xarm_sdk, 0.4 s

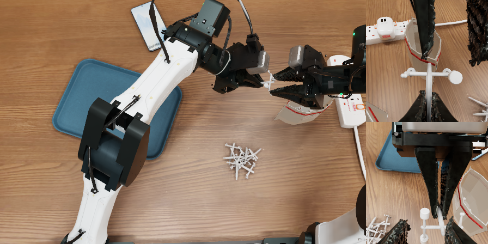R 345 -175 208, 22 81 -55, 97 -26 0, 28. L 371 -139 170, -22 -82 -52, -97 24 3, 4. Camera 30 40 900, 32 -1 -95, -3 -100 0
right.set_servo_cartesian([345.4, -175.2, 208.1, 179.5, -57.0, 75.5])
right.set_gripper_position(279)
left.set_servo_cartesian([370.7, -138.5, 169.7, 176.7, -58.3, -101.3])
left.set_gripper_position(38)

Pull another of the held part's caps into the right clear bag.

right.set_servo_cartesian([350.6, -161.8, 209.4, 180.4, -57.0, 74.3])
right.set_gripper_position(274)
left.set_servo_cartesian([370.7, -138.6, 169.8, 176.7, -58.4, -101.4])
left.set_gripper_position(0)
